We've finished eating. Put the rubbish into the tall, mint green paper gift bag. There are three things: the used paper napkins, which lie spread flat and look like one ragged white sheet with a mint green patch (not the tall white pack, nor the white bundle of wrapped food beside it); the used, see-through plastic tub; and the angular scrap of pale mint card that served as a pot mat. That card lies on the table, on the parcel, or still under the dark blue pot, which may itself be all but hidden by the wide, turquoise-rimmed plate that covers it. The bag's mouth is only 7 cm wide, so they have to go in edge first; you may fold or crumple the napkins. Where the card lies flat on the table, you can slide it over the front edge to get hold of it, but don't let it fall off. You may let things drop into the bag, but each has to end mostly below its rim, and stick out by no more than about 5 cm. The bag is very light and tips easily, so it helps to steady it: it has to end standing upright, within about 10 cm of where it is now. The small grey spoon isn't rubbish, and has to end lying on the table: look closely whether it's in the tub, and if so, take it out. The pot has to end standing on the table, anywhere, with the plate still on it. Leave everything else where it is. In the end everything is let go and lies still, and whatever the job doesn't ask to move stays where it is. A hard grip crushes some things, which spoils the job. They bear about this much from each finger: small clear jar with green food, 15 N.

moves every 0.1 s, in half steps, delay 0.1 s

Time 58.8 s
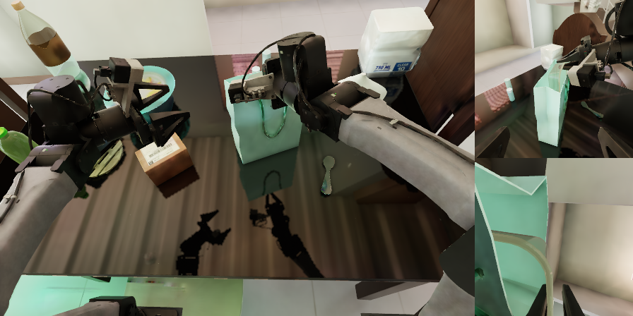C556 R510602378472537589490407535015 L462595349583514554554498416092

R518488442
R520464434
R525434415508502503540
R526422399508502503540
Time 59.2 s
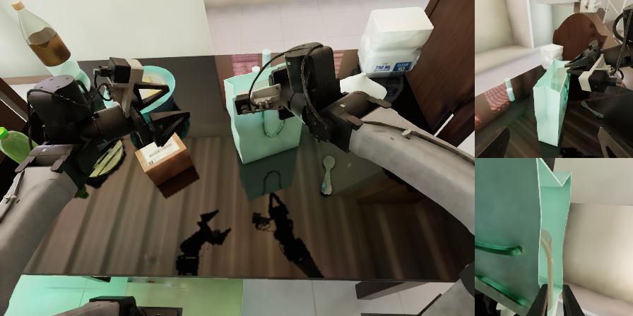C556 R514604372473539588489408538025 L462595349583514554554498416092

R521428400506502503540
R524446411500504500526
R522480445496506497516
R515510470493508495500
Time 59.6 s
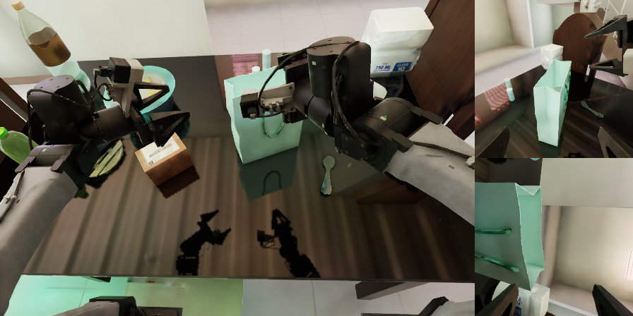C556 R516590359469532589492405531078 L462595349583514554554498416092

R511526484491508492500
R507522485491506494500
R504516487493506495500
R504514487494506497500
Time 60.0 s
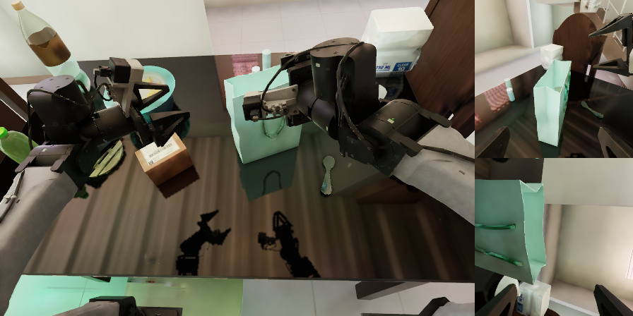C556 R517591357470534589491406533080 L462595349583514554554498416092

R504508489496504497500
R505504493
R505498495
R503494496
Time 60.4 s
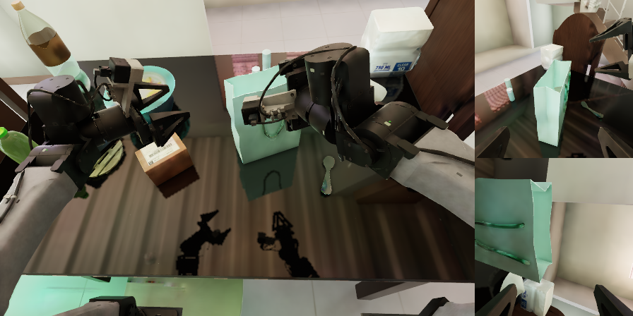C556 R518593356473537589490407535080 L462595349583514554554498416092

R503492496
R500494498
hold
hold
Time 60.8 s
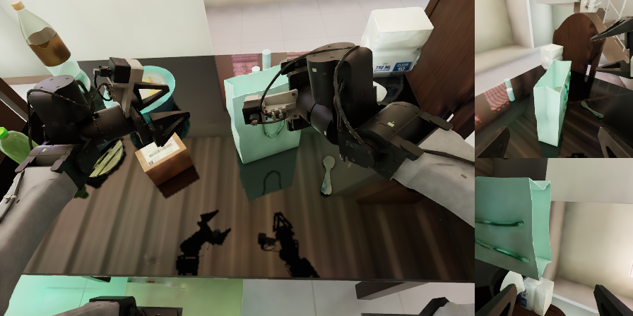C556 R518592356473536589490407535080 L462595349583514554554498416092

hold
hold
hold
hold
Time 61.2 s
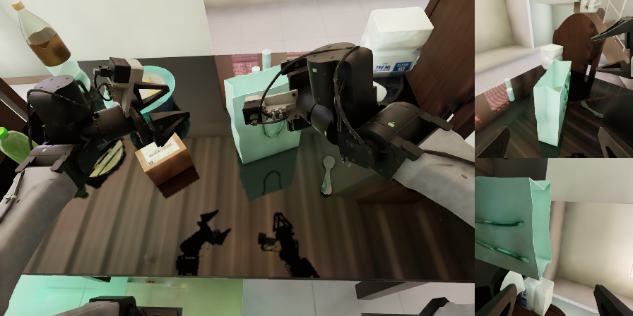C556 R518592356473536589490407535080 L462595349583514554554498416092

hold
hold
hold
hold
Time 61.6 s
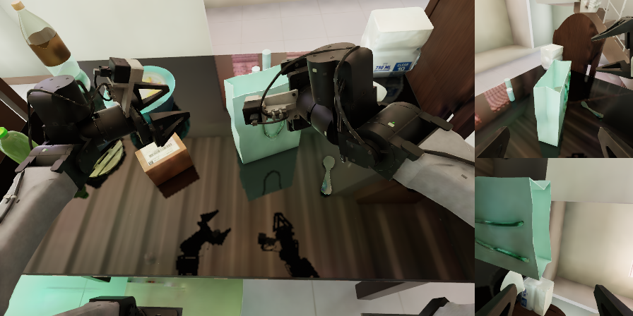C556 R518592356473536589490407535080 L462595349583514554554498416092

hold
hold
hold
hold
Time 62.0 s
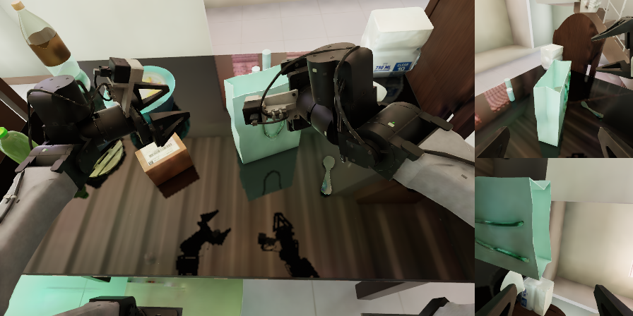C556 R518592356473536589490407535080 L462595349583514554554498416092

done
